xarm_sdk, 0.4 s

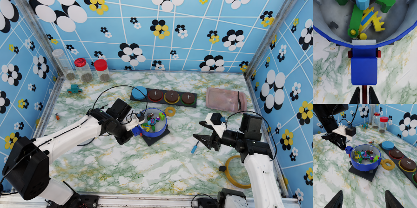R 247 -196 214, 44 83 -34, 88 -47 0, 58. L 272 97 93, 20 -27 -94, -81 -59 0, 13. Camera -93 -31 884, 56 1 -83, 2 -100 1
right.set_servo_cartesian([247.1, -195.6, 213.7, -179.7, -70.3, 61.8])
right.set_gripper_position(534)
left.set_servo_cartesian([272.2, 96.9, 92.6, -179.9, -19.3, -54.1])
left.set_gripper_position(116)

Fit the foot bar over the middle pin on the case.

right.set_gripper_position(528)
left.set_servo_cartesian([270.1, 106.2, 122.1, -179.7, -19.5, -53.6])
left.set_gripper_position(198)
